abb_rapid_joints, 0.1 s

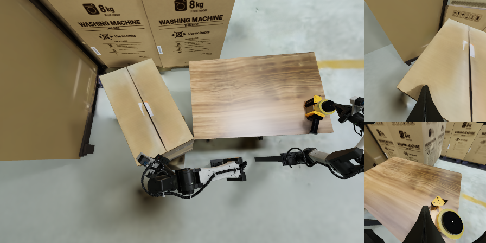R joints -56 75 63 -59 -63 -68, 266 -355 238, 82 37 -43, 41 -91 -1, 0. L joints 94 98 123 -62 40 25, 80 649 421, 60 66 -45, 75 -67 0, 0. Camera 47 456 1193, 22 3 -97, -10 -99 -5
T_ROB_R: MoveAbsJ [-56.0,74.7,62.7,-58.5,-62.8,-67.6], vmax, fine, tool0;
T_ROB_R: g_MoveTo 0.0;
T_ROB_L: MoveAbsJ [93.9,97.7,123.3,-61.8,39.6,24.6], vmax, fine, tool0;
T_ROB_L: g_MoveTo 0.0;

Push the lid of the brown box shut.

T_ROB_L: MoveAbsJ [93.2,96.8,116.9,-59.5,43.5,28.6], vmax, fine, tool0;
